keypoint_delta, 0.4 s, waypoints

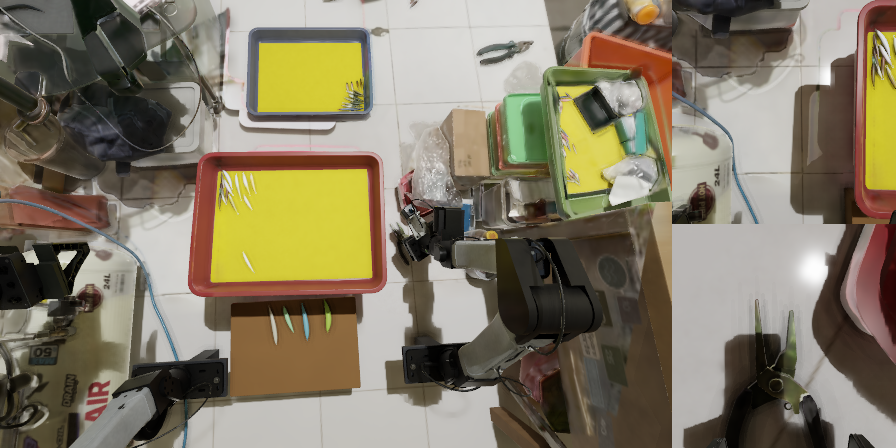R 256 847 109, -16 95 26, 84 -1 54, 59. L -385 409 31, -2 87 49, 100 0 5, 92. Camera 912, 3 98 17, 100 -3 0

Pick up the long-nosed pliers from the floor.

R500499503501499505494499500 L500500500
